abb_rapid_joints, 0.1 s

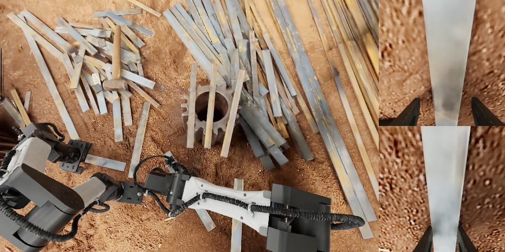R joints 84 111 72 -51 0 45, 38 43 13, 0 1 -100, 63 -78 0, 30. L joints 54 73 33 -50 0 -30, 101 436 13, 0 -1 -100, 99 -11 0, 64. Camera 49 -5 727, 29 9 -95, 12 -99 -6
T_ROB_R: MoveAbsJ [83.6,111.0,72.4,-51.3,0.1,44.6], vmax, fine, tool0;
T_ROB_R: g_MoveTo 30.5;
T_ROB_L: MoveAbsJ [53.7,73.5,33.4,-50.3,0.3,-30.2], vmax, fine, tool0;
T_ROB_L: g_MoveTo 64.4;

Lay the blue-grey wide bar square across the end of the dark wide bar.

T_ROB_R: MoveAbsJ [83.6,108.6,76.5,-58.2,0.3,43.6], vmax, fine, tool0;
T_ROB_R: g_MoveTo 0.0;
T_ROB_L: MoveAbsJ [53.7,74.0,32.9,-48.8,0.3,-30.2], vmax, fine, tool0;
T_ROB_L: g_MoveTo 64.1;
